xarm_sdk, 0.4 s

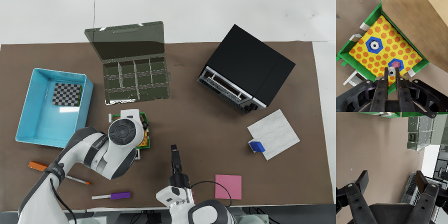R 404 -14 115, 78 10 -62, 62 5 78, 80. L 470 139 57, -2 3 -100, 77 -64 -3, 14. Camera 458 19 877, 14 -1 -99, -1 -100 1
right.set_servo_cartesian([404.3, -13.8, 114.7, 128.3, -1.3, 96.0])
right.set_gripper_position(772)
left.set_servo_cartesian([469.5, 139.3, 56.5, -178.4, -0.6, 50.3])
left.set_gripper_position(139)

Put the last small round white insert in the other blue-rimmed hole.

right.set_servo_cartesian([404.2, -13.8, 114.8, 128.3, -1.3, 96.0])
right.set_gripper_position(778)
left.set_servo_cartesian([475.3, 133.3, 60.9, -178.7, -0.2, 49.8])
left.set_gripper_position(1)
